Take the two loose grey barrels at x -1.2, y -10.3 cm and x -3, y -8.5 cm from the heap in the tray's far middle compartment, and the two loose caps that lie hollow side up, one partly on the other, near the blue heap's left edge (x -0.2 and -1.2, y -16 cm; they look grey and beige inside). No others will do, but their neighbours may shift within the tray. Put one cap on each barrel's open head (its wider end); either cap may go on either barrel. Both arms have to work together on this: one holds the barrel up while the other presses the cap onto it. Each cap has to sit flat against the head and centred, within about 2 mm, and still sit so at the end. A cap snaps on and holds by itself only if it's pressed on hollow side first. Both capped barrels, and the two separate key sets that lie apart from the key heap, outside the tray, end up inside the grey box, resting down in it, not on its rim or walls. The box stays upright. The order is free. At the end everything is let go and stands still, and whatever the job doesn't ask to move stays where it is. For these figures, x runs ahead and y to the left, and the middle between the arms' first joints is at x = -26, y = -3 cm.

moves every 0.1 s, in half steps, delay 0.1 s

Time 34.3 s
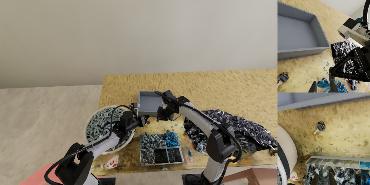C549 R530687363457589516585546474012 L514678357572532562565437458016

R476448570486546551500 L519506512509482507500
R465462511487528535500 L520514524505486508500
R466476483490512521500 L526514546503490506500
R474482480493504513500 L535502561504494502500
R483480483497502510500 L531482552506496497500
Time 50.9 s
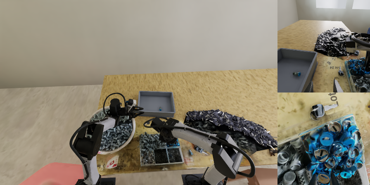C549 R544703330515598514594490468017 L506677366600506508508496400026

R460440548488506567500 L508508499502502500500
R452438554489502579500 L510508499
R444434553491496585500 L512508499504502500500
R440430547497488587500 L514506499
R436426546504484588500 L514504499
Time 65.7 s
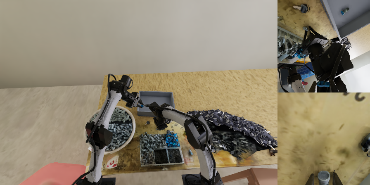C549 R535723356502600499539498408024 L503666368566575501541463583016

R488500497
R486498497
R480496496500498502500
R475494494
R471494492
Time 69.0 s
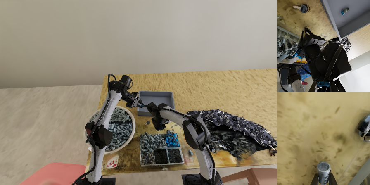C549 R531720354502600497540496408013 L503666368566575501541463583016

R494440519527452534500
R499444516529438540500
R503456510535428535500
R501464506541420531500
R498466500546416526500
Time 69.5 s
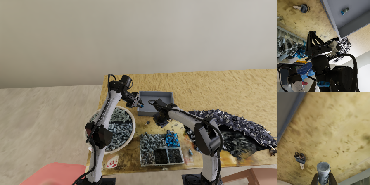C549 R529711360475595517564529429013 L503666368566575501541463583016

R496462500550416524500
R496460502558418519500
R496460502566418516500
R496462498571420512500
R498464498573422508500
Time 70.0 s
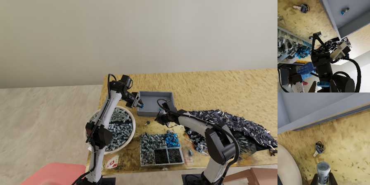C549 R528704364449579535579559483013 L503666368566575501541463583016

R496464496579424503500
R496462498584426501500
R496462496590430496500 L514500495
R496462494594434494500 L527500492
R496464494597438490500 L539500487500500502500
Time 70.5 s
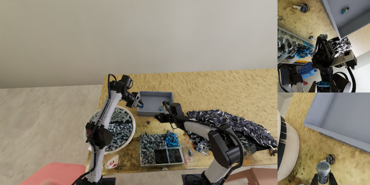C549 R527698368429553547571552548013 L505666368566575501542462583016

R497464494599442485500 L541500484
R497472494601448481500 L539502489
R497484494603452479500 L536500495502494504500
R497498492602456475500 L534504499502494504500
R499504492602460473500 L532508497501494506500
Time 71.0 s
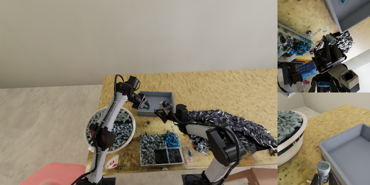C549 R525686372417521551552497586013 L515666364567575500543461581016

R494492482574470478500 L528522502499494506500
R490480475547478484500 L527532512500492504500
R492482479527486490500 L522550518500492504500
R497484484518492494500 L513568515495492506500
R501482488512494497500 L503546506495494506500
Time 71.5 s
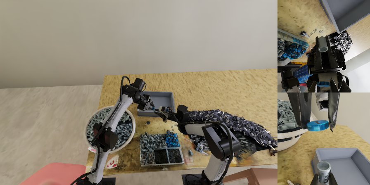C549 R524685371412514546539466585013 L522673366567574502543460581016

R501482490508496499500 L496522500497494506500
R501480490508496501500 L494510499496496504500
R501480490508496501500 L494510499498496504500
R501484492506498501500 L494508501
R501492494 L494510499496496504500
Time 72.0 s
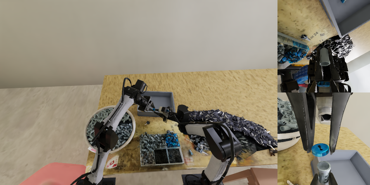C549 R524683370412513545538463585013 L522675366566575502543461582016

R502502496 L494502499
R502506496 L496502498
R500504498 L496500498
hold
hold
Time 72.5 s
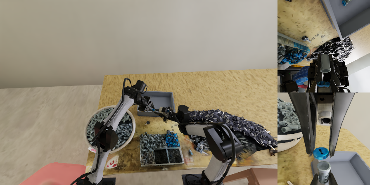C549 R524683370411512545538462585013 L522675366565576502542462583016

hold
hold
L502498504
L507500507
L509504511
L513508517
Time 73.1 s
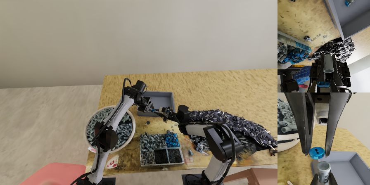C549 R524683370411512545538462585013 L521676366564577501542464583016

L513512515
L511508515
L511504511
L509502511
L509502511
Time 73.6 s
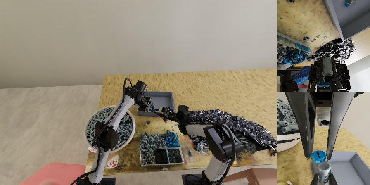C549 R524683370411512545538462585013 L522677367564577501542464583016

L509504509
L509502509
L507502509
L506498505
L504496504
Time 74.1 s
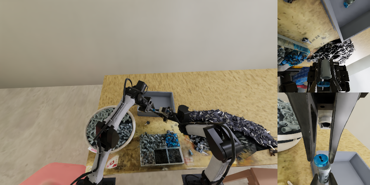C549 R524683370411512545538462585013 L523678367564576501542463583016

L502496502
hold
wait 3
L500502502
L502506504
L502510504
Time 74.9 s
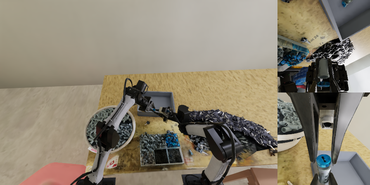C549 R524683370411512545538462585013 L523677368565576502542462582016

L502514504
L502516502
L502522502
L502528500
R498500496 L500532500
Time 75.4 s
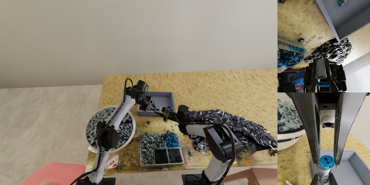C549 R525683371413513547539462584013 L525677369566575504541459581016

R496500494 L500538500494500504500
R495500492 L498540498492500505500
R493500493 L498540496492500505500
R493500493 L496538496492500505500
R491500491500494500500 L496536496492500505500
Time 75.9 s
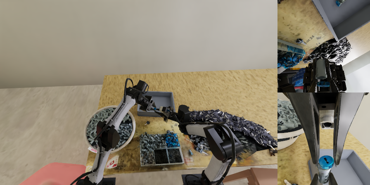C549 R526683371413513548540462583013 L525678370566575504541459581016

R491500491500494500500 L494526495492500505500
R491500491500494500500 L491520491492500505500
R491498491500494500500 L493516493494500504500
R491500491 L494516495494500503500
R494500495 L496514496
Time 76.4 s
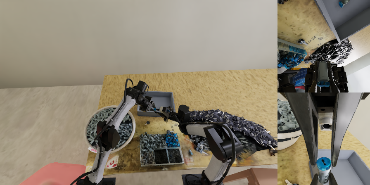C549 R525683370412513546539462584013 L525678369566575503542460582016

R496500498 L496512496
R496500498 L496512496
R496500498 L496512496
R498498498 L496510496
R498494500 L496508498
